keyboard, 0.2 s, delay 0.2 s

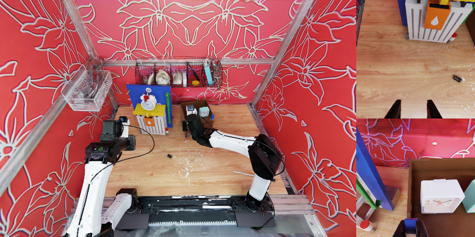R 51 653 574, -20 37 91, 98 3 20, 13. L -242 593 381, 0 76 65, 100 -1 1, 29. Camera 862, -1 75 66, 100 1 0

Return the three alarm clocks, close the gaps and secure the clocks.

R> a1 s1 x13
